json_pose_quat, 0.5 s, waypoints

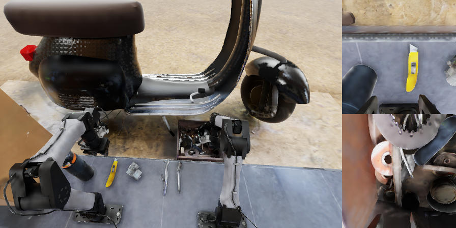R 392 -278 91, -16 0 -99, 98 7 -16, 34. L 227 300 289, -5 -1 -100, 0 -100 1, 52. Camera -87 -55 974, 65 4 -76, 6 -100 0
{"right": {"position": [0.392, -0.278, 0.091], "rotation": [0.059, -0.680, -0.729, 0.057], "gripper": 0.034}, "left": {"position": [0.227, 0.300, 0.289], "rotation": [0.004, 1.000, 0.002, -0.024], "gripper": 0.052}}

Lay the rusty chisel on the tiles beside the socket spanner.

{"right": {"position": [0.377, -0.280, 0.021], "rotation": [0.063, -0.676, -0.731, 0.068], "gripper": 0.035}, "left": {"position": [0.226, 0.300, 0.289]}}
